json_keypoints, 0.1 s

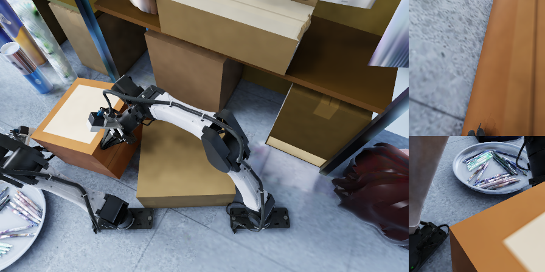R 176 261 209, -53 73 -44, 82 57 -4, 0. L 228 503 56, 60 -51 -61, -6 -79 61, 0. Camera -171 -35 890, 49 -1 -87, -1 -100 1
{"right": {"points": [238.9, 173.8, 261.7, 167.7, 255.7, 209.7, 184.1, 267.1, 209.0]}, "left": {"points": [156.0, 564.4, 129.8, 227.7, 494.8, 62.5, 228.8, 510.6, 50.4]}}

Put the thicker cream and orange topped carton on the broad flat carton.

{"right": {"points": [241.4, 186.1, 269.1, 180.6, 273.2, 212.4, 197.6, 283.7, 213.8]}, "left": {"points": [159.0, 546.6, 120.5, 224.2, 467.6, 57.2, 224.8, 481.9, 43.2]}}
